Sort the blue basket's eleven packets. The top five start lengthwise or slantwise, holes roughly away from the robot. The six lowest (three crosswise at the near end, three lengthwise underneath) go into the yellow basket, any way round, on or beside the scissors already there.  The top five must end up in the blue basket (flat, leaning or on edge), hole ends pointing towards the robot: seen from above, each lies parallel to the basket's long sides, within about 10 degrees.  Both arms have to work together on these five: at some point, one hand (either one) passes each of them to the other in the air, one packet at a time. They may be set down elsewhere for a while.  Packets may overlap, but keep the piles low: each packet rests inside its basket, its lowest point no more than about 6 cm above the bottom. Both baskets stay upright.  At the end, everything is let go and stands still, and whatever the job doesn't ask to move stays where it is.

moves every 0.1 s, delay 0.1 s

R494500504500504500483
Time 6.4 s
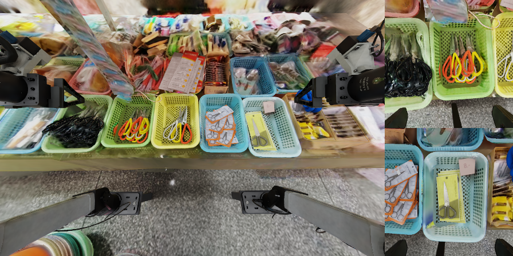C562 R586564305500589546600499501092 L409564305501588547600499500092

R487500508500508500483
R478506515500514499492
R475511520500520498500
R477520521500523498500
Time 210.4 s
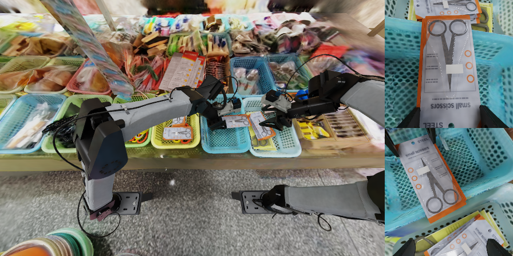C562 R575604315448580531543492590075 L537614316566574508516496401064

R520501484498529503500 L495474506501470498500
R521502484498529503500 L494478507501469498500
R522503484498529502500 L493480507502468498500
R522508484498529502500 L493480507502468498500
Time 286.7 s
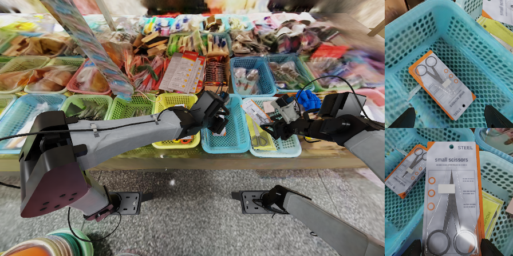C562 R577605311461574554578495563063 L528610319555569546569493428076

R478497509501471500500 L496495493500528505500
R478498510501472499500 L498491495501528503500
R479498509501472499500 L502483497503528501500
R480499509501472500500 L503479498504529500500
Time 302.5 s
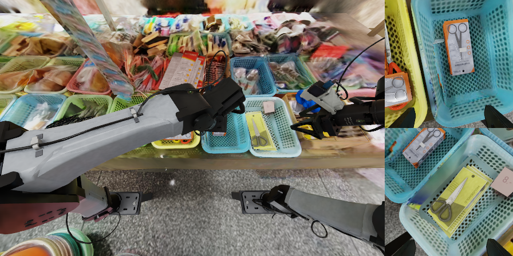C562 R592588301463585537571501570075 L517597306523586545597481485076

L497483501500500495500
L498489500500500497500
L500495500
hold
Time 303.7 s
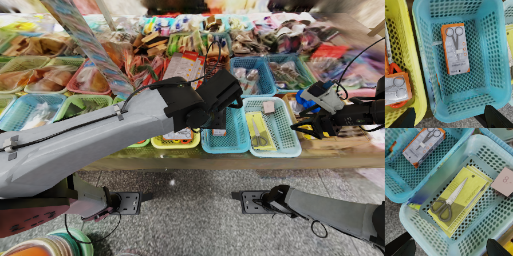C562 R592588301463585536571501570075 L516593306527585545596477485076

hold
hold
hold
hold
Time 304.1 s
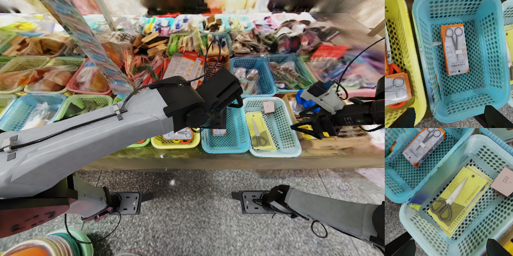C562 R592588301463585536571501570075 L516593306527585545596477485076

hold
hold
hold
hold
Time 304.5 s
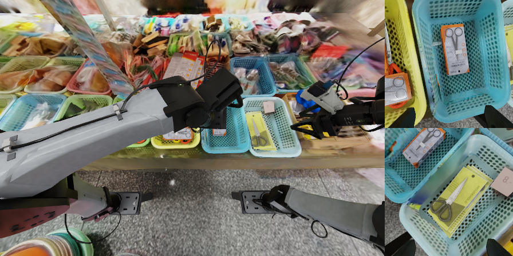C562 R592588301463585536571501570075 L516593306527585545596477485076

done
